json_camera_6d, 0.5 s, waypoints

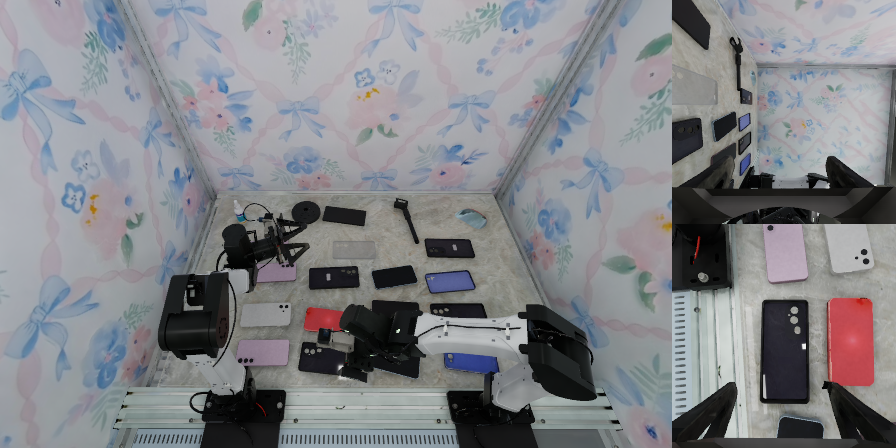R 20 331 769, -50 51 70, 10 -77 63, 91. L -89 35 839, 93 -29 24, 0 -63 -78, 91. Camera 885, 0 -63 -78
{"right": {"position": [0.020, 0.331, 0.769], "rotation": [-0.862, -0.382, -0.334, 0.100, -0.773, 0.626], "gripper": 0.091}, "left": {"position": [-0.089, 0.035, 0.839], "rotation": [-0.377, -0.719, 0.584, 0.001, -0.631, -0.776], "gripper": 0.091}}

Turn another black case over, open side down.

{"right": {"position": [0.005, 0.368, 0.820], "rotation": [-0.860, -0.383, -0.338, 0.099, -0.774, 0.625], "gripper": 0.092}, "left": {"position": [-0.089, 0.036, 0.839], "rotation": [-0.378, -0.718, 0.585, 0.000, -0.632, -0.775], "gripper": 0.092}}
